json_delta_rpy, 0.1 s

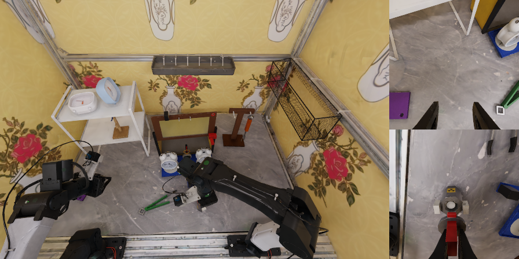R 153 -109 113, 0 -1 -100, 95 31 0, 11. L 214 288 182, 62 -18 -77, -26 -97 1, 44. Camera -63 -63 801, 65 -2 -76, -2 -100 1

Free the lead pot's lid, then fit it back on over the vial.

{"right": {"position": {"x": -1.8, "y": -2.5, "z": -4.9}, "rotation": {"roll": -0.4, "pitch": 0.3, "yaw": 0.3}, "grip": 0.00}, "left": {"position": {"x": 5.1, "y": 12.1, "z": 9.4}, "rotation": {"roll": 0.2, "pitch": -0.2, "yaw": 3.2}}}
